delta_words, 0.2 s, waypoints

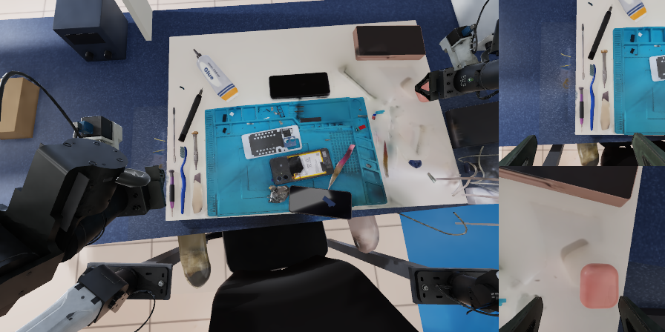R 485 549 342, -7 91 42, 97 -3 23, 73. L -209 406 68, -3 88 48, 100 -1 8, 91. Camera 608, -1 98 22, 100 1 0

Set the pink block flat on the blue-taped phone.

R right 11 down 2 away 5 tipaway 0 close 1 L tipaway 0 open 1
